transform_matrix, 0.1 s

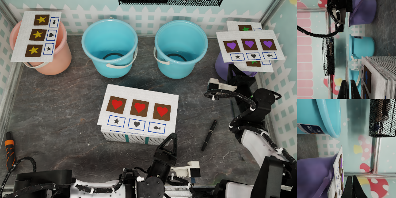R 427 -334 228, 98 17 -2, 2 -1 100, 0. L 176 -110 202, 91 -41 0, 0 0 -100, 2. Camera 3 -1 873, 42 -4 -91, -1 -100 5
right matrix: -0.171 0.020 0.985 0.427 0.985 -0.007 0.172 -0.334 0.011 1.000 -0.019 0.228; gripper: 0.000
left matrix: -0.413 0.002 0.911 0.176 -0.911 0.004 -0.413 -0.110 -0.005 -1.000 0.000 0.202; gripper: 0.002

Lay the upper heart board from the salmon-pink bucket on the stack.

right matrix: -0.161 0.017 0.987 0.429 0.987 -0.002 0.161 -0.337 0.004 1.000 -0.017 0.229
left matrix: -0.415 0.001 0.910 0.176 -0.910 0.005 -0.415 -0.110 -0.005 -1.000 -0.001 0.202; gripper: 0.000
